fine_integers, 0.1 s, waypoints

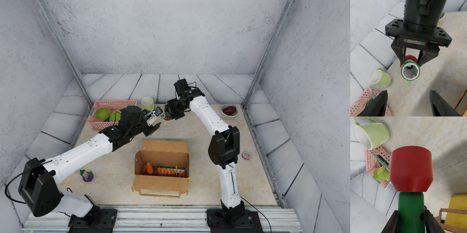R 446 -16 224, 24 58 -78, -71 -44 -55, 34. L 371 36 275, 75 -49 -44, -66 -60 -45, 59. Camera -145 -56 875, 66 0 -75, 0 -100 1
44568,-1554,22409,-22181,10756,485,3445,37137,3623,27518,22448,-13813,16480,5924

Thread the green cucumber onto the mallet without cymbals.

44568,-1573,22389,-22221,10774,507,2845,37723,3011,27317,22569,-13745,16380,6034
